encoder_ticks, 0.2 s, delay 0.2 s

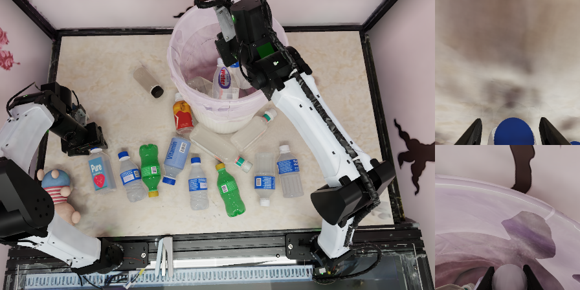R joints 30 125 123 -34 7 -7, 554 -48 248, 78 25 -57, 42 -89 18, 30. L joints 13 118 84 -67 2 -4, 322 375 25, -19 -6 -98, 30 -95 0, 57. Camera 155 -2 759, 22 -1 -98, -4 -100 1
2392,3465,3452,1665,2133,1963,30,2201,3395,3003,1282,2070,2000,57

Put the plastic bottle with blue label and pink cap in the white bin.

2392,3491,3424,1656,2150,1968,0,2201,3389,2996,1283,2072,1998,45
